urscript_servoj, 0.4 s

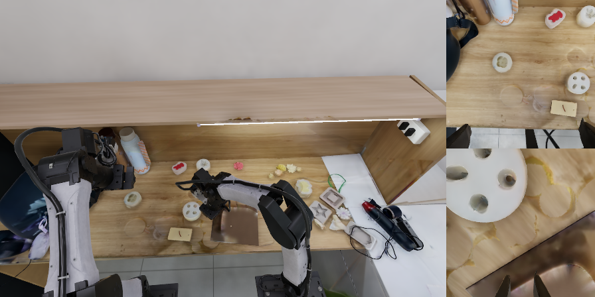R joints 42 108 75 -47 0 -5, 284 13 59, 13 13 -98, 74 -68 1, 18. L joints 13 77 100 -84 7 12, 274 291 327, 50 1 -86, 0 -100 -1, 92. Camera -127 -5 864, 69 -5 -72, -7 -100 0
servoj([0.7371, 1.8881, 1.3120, -0.8193, 0.0052, -0.0911]) # right
rq_move(204) # right
servoj([0.2289, 1.3364, 1.7410, -1.4687, 0.1152, 0.2043]) # left
rq_move(0) # left

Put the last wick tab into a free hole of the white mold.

servoj([0.6893, 1.8707, 1.3570, -1.0029, 0.0019, -0.1444]) # right
